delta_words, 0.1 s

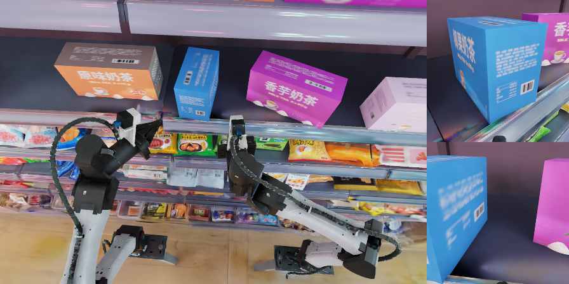R 61 562 375, -6 2 100, 100 -4 6, 0. L -151 550 369, 68 1 74, 74 -1 -68, 0. Camera 894, 1 87 49, 100 -1 0

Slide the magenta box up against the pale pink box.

R right 12 down 3 away 43 cw 5 tipright 2 L tipaway 0
